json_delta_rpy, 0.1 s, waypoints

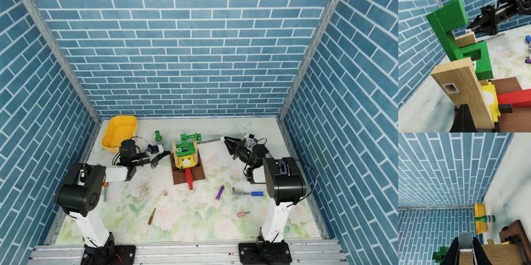R 454 -187 158, 75 66 0, 0 0 -100, 16. L 395 92 139, 36 -91 -18, -90 -29 -33, 0. Camera -126 -45 914, 64 -1 -77, -2 -100 0

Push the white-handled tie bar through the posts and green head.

{"right": {"position": {"x": 0.0, "y": -0.5, "z": 0.4}, "rotation": {"roll": 0.0, "pitch": 0.4, "yaw": -0.6}, "grip": 0.00}, "left": {"position": {"x": 4.8, "y": -8.0, "z": -2.2}, "rotation": {"roll": -0.1, "pitch": 0.4, "yaw": 1.3}}}
